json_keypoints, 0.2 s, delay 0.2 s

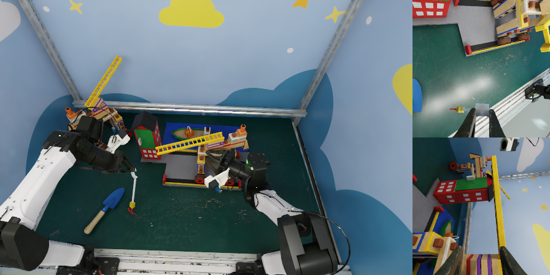R 339 -96 219, 48 88 -7, 11 2 99, 42. L 273 177 225, 16 -58 -80, -22 -81 54, 15. Camera -115 -76 901, 62 -1 -78, 3 -100 3
{"right": {"points": [282.4, -200.7, 227.8, 336.2, -96.2, 188.5, 342.8, -94.8, 250.0]}, "left": {"points": [253.2, 246.2, 320.4, 268.7, 162.5, 234.1, 276.4, 190.8, 215.1]}}

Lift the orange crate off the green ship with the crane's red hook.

{"right": {"points": [288.0, -196.9, 240.8, 343.1, -90.7, 208.1, 344.0, -90.3, 270.5]}, "left": {"points": [255.1, 257.9, 338.2, 278.8, 174.3, 254.9, 290.6, 188.2, 246.7]}}
